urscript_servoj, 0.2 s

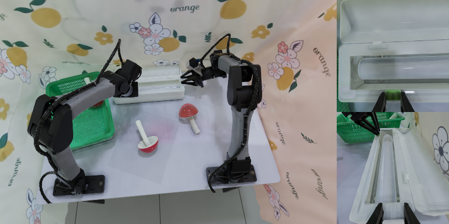R joints 0 133 96 -51 -70 -86, 439 -152 90, 2 94 -34, 100 -2 -1, 29. L joints -35 107 79 -39 -19 -30, 386 107 97, 48 5 -88, 0 -100 -6, 21. Camera -129 -44 868, 46 -3 -89, -7 -100 0
servoj([-0.0002, 2.3165, 1.6839, -0.8878, -1.2262, -1.5064]) # right
rq_move(177) # right
servoj([-0.6043, 1.8698, 1.3864, -0.6892, -0.3230, -0.5284]) # left
rq_move(196) # left

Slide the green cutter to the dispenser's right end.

servoj([0.0031, 2.3180, 1.6717, -0.8732, -1.1738, -1.5047]) # right
rq_move(180) # right
servoj([-0.6920, 1.9363, 1.4508, -0.6613, -0.3881, -0.6099]) # left
rq_move(216) # left
